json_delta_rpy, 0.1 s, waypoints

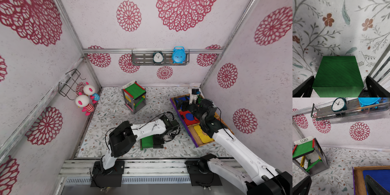R 353 -172 292, 89 40 -21, 36 -91 -20, 92. L 157 -3 62, -2 19 -98, -100 -6 1, 92. Camera -61 61 800, 64 0 -77, -1 -100 0

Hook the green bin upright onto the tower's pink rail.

{"right": {"position": {"x": 0.0, "y": 0.0, "z": 0.1}}, "left": {"position": {"x": 2.0, "y": 3.9, "z": -4.6}, "rotation": {"roll": 0.4, "pitch": 0.0, "yaw": 0.9}}}
